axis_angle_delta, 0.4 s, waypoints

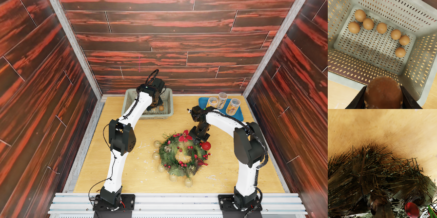R 296 -123 67, -18 17 -97, -61 -79 -2, 0. L 502 131 172, 46 8 -88, 42 -90 14, 48. Camera -126 55 892, 64 1 -77, 0 -100 -1

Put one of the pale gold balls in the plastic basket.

right position: 0.1 -0.6 -2.9; rotation: -0.96 0.19 0.19 2.4; gripper: 0.1
left position: 8.6 0.9 -7.8; rotation: 0.21 -0.61 -0.77 14.0; gripper: 4.2
